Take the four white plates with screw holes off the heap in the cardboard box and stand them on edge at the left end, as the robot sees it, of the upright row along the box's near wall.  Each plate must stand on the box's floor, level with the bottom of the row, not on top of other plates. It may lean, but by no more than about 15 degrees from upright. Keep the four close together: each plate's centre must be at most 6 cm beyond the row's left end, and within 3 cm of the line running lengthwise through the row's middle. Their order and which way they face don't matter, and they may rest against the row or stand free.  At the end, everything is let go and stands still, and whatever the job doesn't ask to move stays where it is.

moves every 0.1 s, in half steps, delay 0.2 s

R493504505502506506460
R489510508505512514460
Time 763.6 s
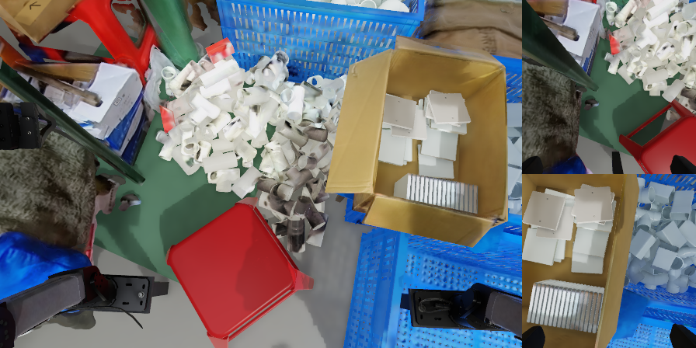C572 R619625304501589546600501496092 L397623314502587550600499497093

R479518515507522524460
R468520521512528531477
R457516529518534536486
R448514534522536541500
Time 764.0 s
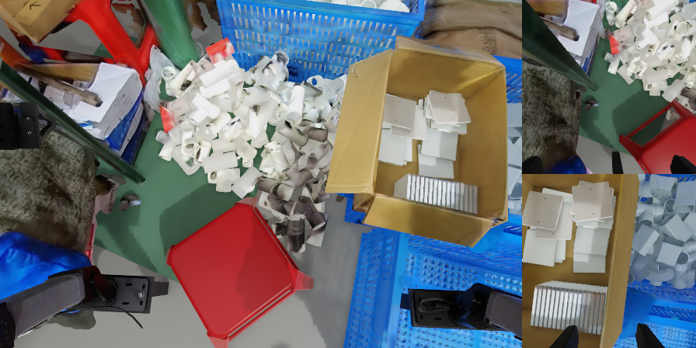C572 R619629305500589545599506489038 L397623314502587550600499497093

R444516542524540544500
R441520548525540546500
R438522551527542547500
R438520554528542546500
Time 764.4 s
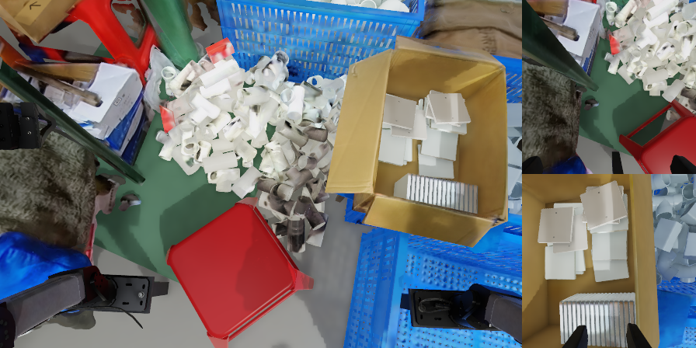C572 R612635308494587549594522473030 L397623314502587550600499497093

R439518559528544546500
R438518561529544548500
R441520565529544548500
R443520565530546545500
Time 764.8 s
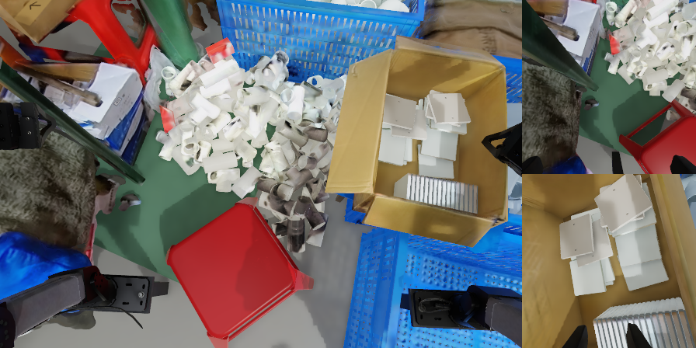C572 R603644313487582556581541459030 L397623314502587550600499497093

R445516567530548545500
R447514567531548544500
R452514567530550545500
R455516567527552545500
